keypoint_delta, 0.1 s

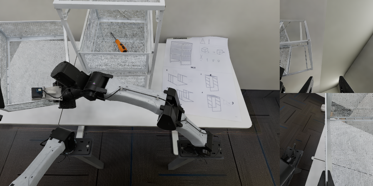R -325 576 294, -83 56 1, -19 -30 93, 3. L -310 277 200, 27 -34 90, -10 -94 -32, 44. Camera 828, 1 87 50, 100 -2 0

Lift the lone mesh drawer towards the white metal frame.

R522440482481472504482469493 L500500500499496499500504502
